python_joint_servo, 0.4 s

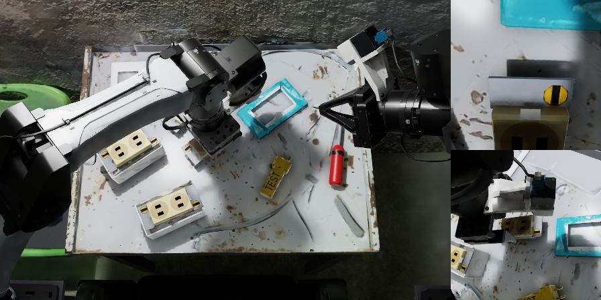R joints 31 79 55 -19 -30 11, 280 -132 844, 28 76 -59, 63 -60 -49, 0. L joints -49 135 114 -69 1 0, 295 51 693, 0 -1 -100, -77 -64 0, 60. Camera -1 -8 1504, 31 4 -95, 1 -100 -3
right.servo_j([0.547, 1.372, 0.960, -0.339, -0.531, 0.199])
right.gripper.move(0.000)
left.servo_j([-0.863, 2.352, 1.996, -1.208, 0.009, 0.006])
left.gripper.move(0.060)

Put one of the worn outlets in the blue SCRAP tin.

left.servo_j([-0.863, 2.354, 1.936, -1.152, 0.007, 0.007])
left.gripper.move(0.061)
